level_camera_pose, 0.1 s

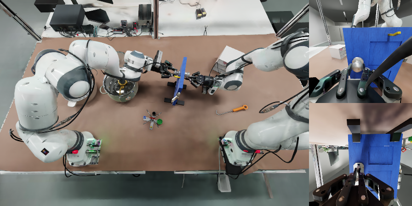R 235 786 483, -98 2 21, -21 2 -98, 6. L 139 749 503, 94 27 -19, -20 0 -98, 38. Camera 935, -1 94 35, 100 1 0
R559697371402502521479502402006 L535687376594527481480500402038

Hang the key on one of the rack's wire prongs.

R559697371402501521479500402000 L535687376594527481480500402000
